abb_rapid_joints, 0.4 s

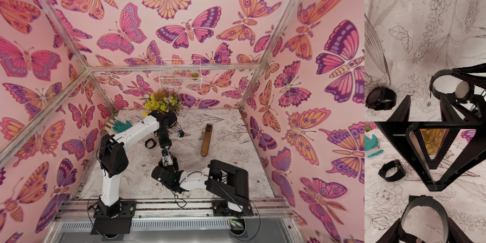R joints 72 106 49 13 51 33, 245 42 89, 87 20 -45, 25 -97 5, 59. L joints -38 122 111 -81 6 37, 307 48 129, -10 -7 -99, -96 -27 11, 41. Camera -53 -51 798, 64 0 -77, -1 -100 -1
T_ROB_R: MoveAbsJ [72.2,106.0,48.8,13.1,50.7,33.4], vmax, fine, tool0;
T_ROB_R: g_MoveTo 58.5;
T_ROB_L: MoveAbsJ [-37.9,121.9,110.6,-81.2,6.0,37.0], vmax, fine, tool0;
T_ROB_L: g_MoveTo 41.2;

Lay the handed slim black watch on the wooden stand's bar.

T_ROB_R: MoveAbsJ [75.1,94.7,42.5,2.5,57.4,43.1], vmax, fine, tool0;
T_ROB_R: g_MoveTo 48.5;
T_ROB_L: MoveAbsJ [-27.5,105.8,86.5,-76.7,4.5,21.0], vmax, fine, tool0;
T_ROB_L: g_MoveTo 41.8;
